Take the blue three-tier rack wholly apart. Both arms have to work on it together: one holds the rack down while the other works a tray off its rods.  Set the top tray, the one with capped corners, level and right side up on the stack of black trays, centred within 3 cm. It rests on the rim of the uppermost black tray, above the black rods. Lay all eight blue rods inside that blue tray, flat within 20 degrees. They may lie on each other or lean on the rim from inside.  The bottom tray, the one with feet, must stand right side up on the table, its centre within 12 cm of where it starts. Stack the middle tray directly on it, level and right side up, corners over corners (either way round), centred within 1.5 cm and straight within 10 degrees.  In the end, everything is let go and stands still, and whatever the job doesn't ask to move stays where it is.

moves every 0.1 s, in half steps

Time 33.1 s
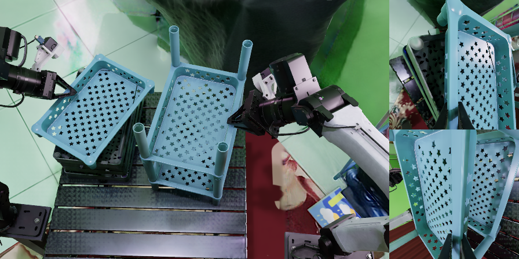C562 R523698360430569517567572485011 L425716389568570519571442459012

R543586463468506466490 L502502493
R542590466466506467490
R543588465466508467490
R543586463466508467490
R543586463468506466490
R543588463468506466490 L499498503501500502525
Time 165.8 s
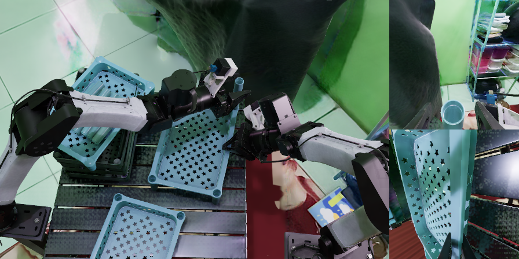C562 R522735361429569516568572486011 L533707392587515546547500412055

R553576441469504468490 L497508499
R553576443469504468490 L499508498
R553576443469504468490 L499506498
R553576443468504466490 L499504498
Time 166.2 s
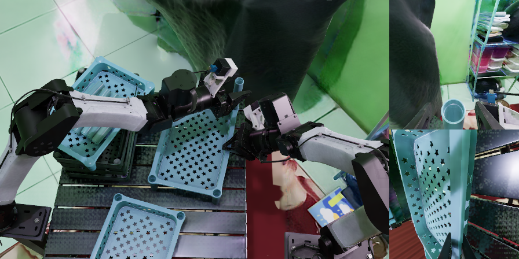C562 R522735361429569516568572486011 L533707392587516546547500412055

R553576443468504466490 L498504501500500500460
R553576441469504468490 L496504501500500500460
R553576443469504468490 L496504501500500500464
R553576443469504468490 L496504501500500500480
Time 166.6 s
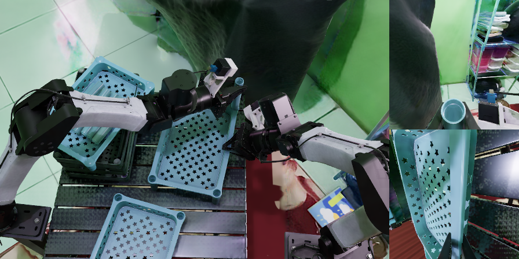C562 R522735361429569516568572486011 L533708392587516546547500412020

R553576443469504468490 L496504501500500500481
R553576441469504468490 L496504501500500500481
R553576441469504468490 L499454503507500489490
R553576443468504466490 L499406503512500477490
R553576443469504468490 L499366503517500467490
R553576443469504468490 L496326501522500457490
R553576443469504468490 L497328503522500457490
R553576443468504466490 L496330501523500459490
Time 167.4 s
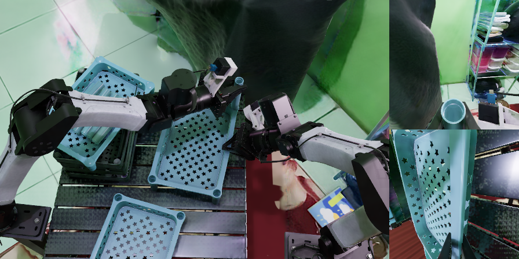C562 R522734361429569516567573486011 L532707392587516546547499412020

R553576443468504466490 L496332501523500459490
R553576443468504466490 L498332501525500459490
R553578443466504467490 L498332501524500457490
R555578442466504467490 L498334501524500457490
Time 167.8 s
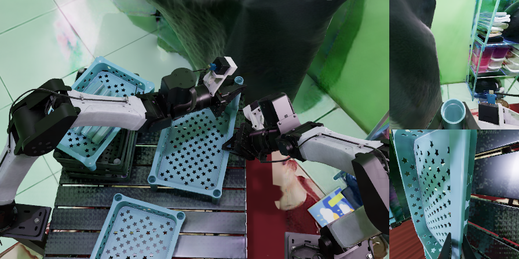C562 R522734361429569515568572487011 L532703393588513546547499412020

R555578442466506467490 L498336501522500457490
R553576443469504468490 L496352499521500462490
R553576443469504468490 L499442498511500482490
R553576443469504468490 L516558503496500508490
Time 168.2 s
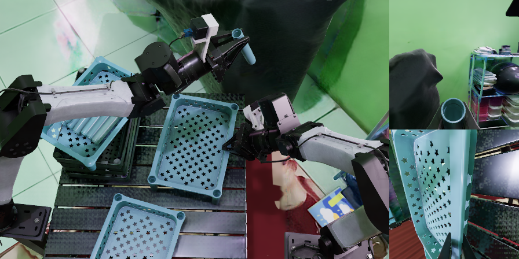C562 R522735361429569515568572486011 L528661391585474545547499412020

R553576443469504468490 L528622510487500525490
R553576443469504468490 L533638511484500530490
R553576443469504468490 L533642512483500533490
R553576443469504468490 L533642512483500533490
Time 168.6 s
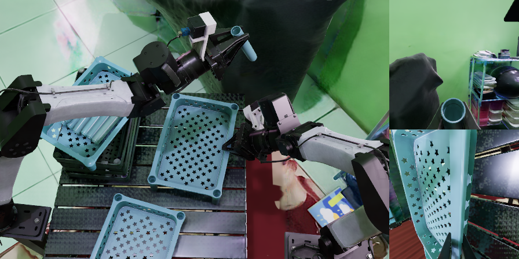C562 R522735361429569515568572486011 L528658391584470545547499412020

R553576443469504468490 L535642512483500533490
R553576443469504468490 L533642512483500533490
R553576443469504468490 L531634511484500530490
R553576443469504468490 L525610507487500525490
